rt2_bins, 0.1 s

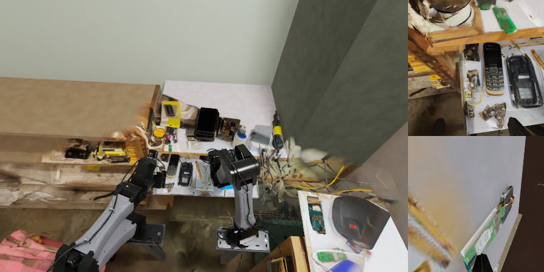R 390 -146 14, 79 -26 -56, 52 -20 83, 0. L 229 164 131, 66 -7 -75, -11 -99 0, 70. Camera -174 -40 1029, 56 1 -83, 6 -100 3

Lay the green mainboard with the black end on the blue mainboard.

0 125 130 128 127 129 140 255 128 128 128 128 128 128 60
